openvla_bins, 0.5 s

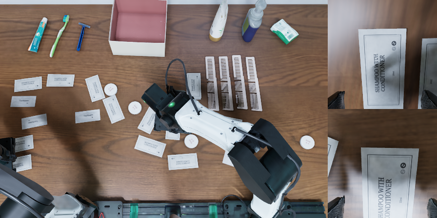R 30 47 898, 1 16 99, 100 9 -2, 68. L -463 161 829, -16 36 92, -22 -92 33, 62. Camera 891, 1 -32 -95

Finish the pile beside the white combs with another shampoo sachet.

128 129 132 128 128 128 189 128 128 128 128 128 128 171
